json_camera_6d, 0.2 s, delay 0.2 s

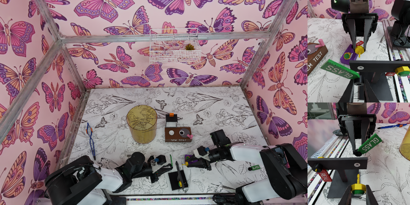R 166 286 786, -93 34 12, -19 -75 64, 21. L 70 300 773, 93 4 36, 21 75 -62, 15. Camera 887, -2 -64 -77
{"right": {"position": [0.166, 0.286, 0.786], "rotation": [-0.307, -0.573, -0.760, -0.189, -0.746, 0.638], "gripper": 0.021}, "left": {"position": [0.070, 0.300, 0.773], "rotation": [0.297, -0.655, -0.695, 0.209, 0.755, -0.622], "gripper": 0.015}}

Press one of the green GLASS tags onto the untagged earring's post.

{"right": {"position": [0.160, 0.286, 0.782], "rotation": [-0.331, -0.558, -0.761, -0.190, -0.750, 0.633], "gripper": 0.011}, "left": {"position": [0.074, 0.301, 0.774], "rotation": [0.298, -0.654, -0.696, 0.202, 0.755, -0.623], "gripper": 0.009}}
